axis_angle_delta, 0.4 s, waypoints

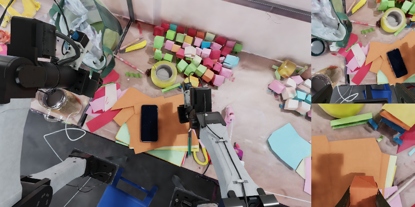R 350 -66 72, 33 20 -92, 51 -86 -1, 31. L 275 266 304, 42 -3 -91, -4 -100 2, 92. Camera 144 1 768, 26 9 -96, 34 -94 0

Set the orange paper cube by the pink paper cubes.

right position: 1.6 0.4 4.0; rotation: 0.37 -0.93 0.00 4.5; gripper: 3.0
left position: 0.0 0.0 0.0
